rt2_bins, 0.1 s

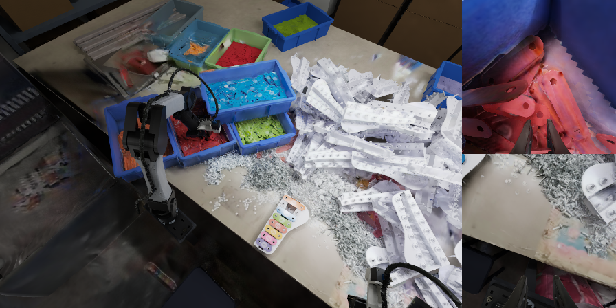R 161 -290 146, 36 16 -92, 40 -91 0, 29. L 335 419 51, 26 -39 -88, -90 -44 -6, 17. Camera -8 -3 823, 39 32 -87, 64 -77 0

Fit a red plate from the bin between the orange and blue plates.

0 128 128 128 128 128 128 178 128 128 128 128 128 128 211
